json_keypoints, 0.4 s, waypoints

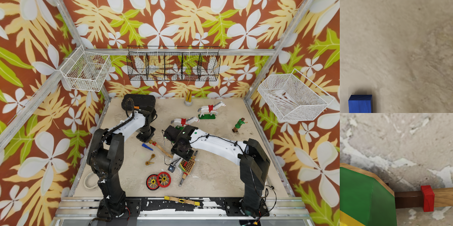R 221 5 74, -1 5 -100, 53 84 4, 5. L 336 198 56, 0 2 -100, 86 -51 -1, 14. Camera -50 65 799, 63 0 -78, 0 -100 0
{"right": {"points": [221.8, -1.2, 194.3, 214.4, -5.6, 74.0, 227.5, 15.1, 74.9]}, "left": {"points": [335.7, 195.6, 175.9, 350.6, 189.6, 55.8, 321.5, 206.9, 56.1]}}

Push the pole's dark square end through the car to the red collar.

{"right": {"points": [221.0, -2.9, 191.2, 214.4, -4.8, 71.0, 225.1, 12.1, 71.8]}, "left": {"points": [330.3, 190.6, 178.6, 339.2, 185.9, 58.6, 322.0, 196.1, 58.6]}}
